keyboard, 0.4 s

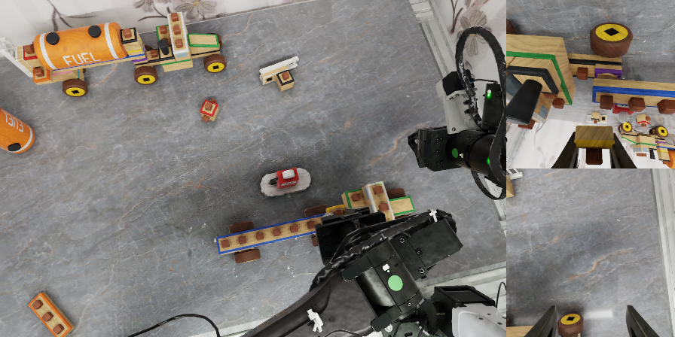R 319 604 223, -8 87 49, 99 0 16, 65. L 146 612 83, -3 86 51, -97 10 -22, 30. Camera 759, 0 96 27, 100 0 0

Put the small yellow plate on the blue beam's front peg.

L> r1 x30
